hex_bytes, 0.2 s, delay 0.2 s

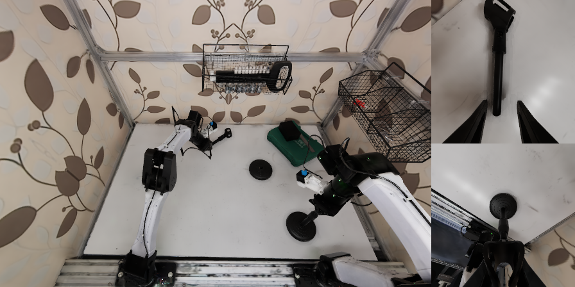R 344 608 221, 2 100 -5, 78 1 62, 29. L -49 766 610, 40 88 26, 65 -7 -76, 48. Camera 802, 0 77 63, 100 0 0

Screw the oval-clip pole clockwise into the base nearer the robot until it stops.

80080280B8147F27F94257F58058097FA7F67FB7C3
